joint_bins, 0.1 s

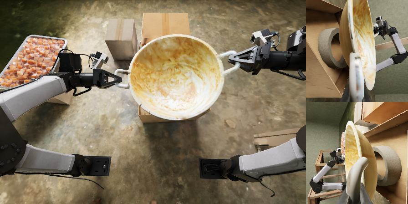R joints -20 108 98 -74 -68 -5, 400 -284 400, 35 87 -36, 4 -40 -92, 11. L joints 2 101 59 -14 80 -17, 354 158 322, 12 -98 -16, -28 -18 94, 12. Camera 93 2 762, 34 2 -94, 2 -100 -1

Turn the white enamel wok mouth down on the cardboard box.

127 128 129 127 128 127 2 128 128 128 128 128 128 1
